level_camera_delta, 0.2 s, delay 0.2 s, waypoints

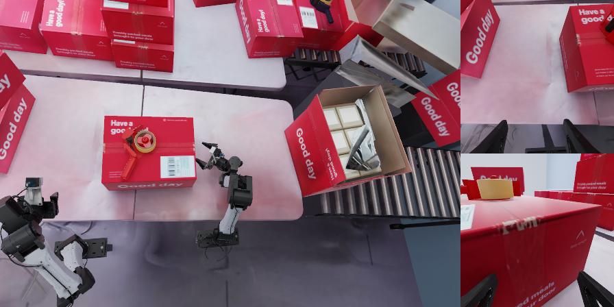R 162 1289 439, -90 0 43, 43 1 90, 89. L -394 1079 163, -5 74 67, 100 2 4, 62. Camera 1415, 23 92 31, 97 -24 0

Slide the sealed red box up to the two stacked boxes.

R430500485500476500501 L504506502500505498501
